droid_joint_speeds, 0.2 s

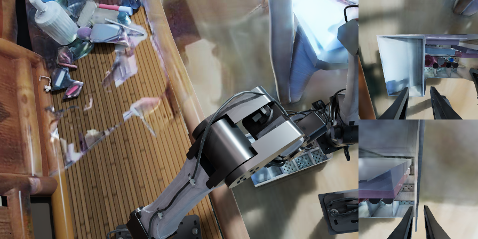R joints -7 164 36 49 -1 -21, 212 -249 84, 18 0 -98, 23 -97 5, 21. L joints -64 142 67 -13 -9 -76, 185 -75 178, 16 5 -99, 20 -98 -2, 38. Camera -5 0 1058, 36 19 -91, -12 -96 -25

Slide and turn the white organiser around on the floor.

[-0.20, 0.57, -0.12, 1.14, -0.25, -0.10, 0.77, 0.02, 0.39, 0.20, 0.18, 0.00, 0.01, 0.59]
